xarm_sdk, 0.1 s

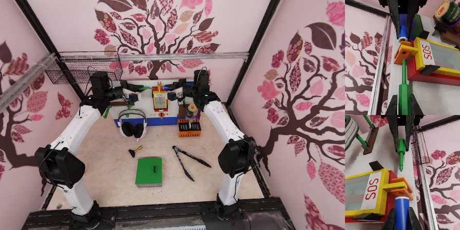R 493 -61 384, 47 87 -17, 33 0 94, 16. L 490 72 384, 47 -86 -17, -33 0 -94, 13. Camera -73 -51 817, 66 -4 -75, -5 -100 1
right.set_servo_cartesian([493.0, -61.4, 384.1, 100.0, -16.9, 148.7])
right.set_gripper_position(148)
left.set_servo_cartesian([490.0, 71.8, 383.9, -100.3, -16.7, -148.4])
left.set_gripper_position(120)

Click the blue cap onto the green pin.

right.set_servo_cartesian([495.5, -58.3, 382.1, 100.0, -17.4, 148.7])
right.set_gripper_position(0)
left.set_servo_cartesian([495.7, 64.9, 382.1, -100.1, -16.9, -148.3])
left.set_gripper_position(0)
